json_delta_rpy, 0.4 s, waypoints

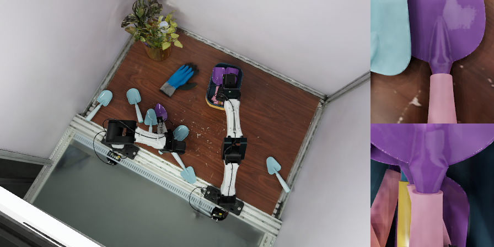R 482 -78 90, 30 5 -95, 20 -98 1, 26. L 170 139 24, 44 37 -82, 62 -78 -2, 45. Camera -36 -100 1482, 20 10 -97, 46 -89 0

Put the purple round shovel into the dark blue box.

{"right": {"position": {"x": -0.9, "y": 0.3, "z": 5.9}, "rotation": {"roll": 0.5, "pitch": -0.1, "yaw": 0.5}, "grip": 0.41}, "left": {"position": {"x": 4.9, "y": -4.1, "z": -6.9}, "rotation": {"roll": -0.6, "pitch": -0.3, "yaw": 0.0}, "grip": 0.28}}
